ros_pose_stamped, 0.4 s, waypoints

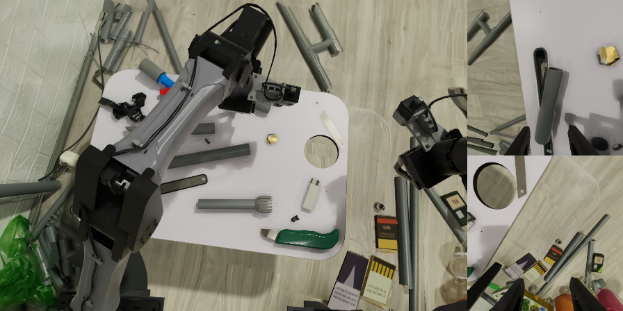R 329 -335 118, 16 11 -98, 53 -85 -1, 49. L 464 -16 80, 21 -21 -95, -96 13 -24, 42. Camera 153 -6 759, 25 1 -97, 7 -100 0
right_pose: {position: {x: 0.3289, y: -0.3351, z: 0.1185}, orientation: {x: -0.957, y: -0.273, z: -0.091, w: 0.030}}
right_gripper: {position: 0.0489}
left_pose: {position: {x: 0.4641, y: -0.0163, z: 0.0796}, orientation: {x: -0.641, y: 0.752, z: -0.150, w: 0.013}}
left_gripper: {position: 0.0415}

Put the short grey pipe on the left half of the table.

right_pose: {position: {x: 0.3287, y: -0.3350, z: 0.1184}, orientation: {x: -0.957, y: -0.273, z: -0.091, w: 0.030}}
right_gripper: {position: 0.0487}
left_pose: {position: {x: 0.4839, y: 0.0011, z: 0.0696}, orientation: {x: -0.576, y: 0.802, z: -0.159, w: -0.008}}
left_gripper: {position: 0.0419}
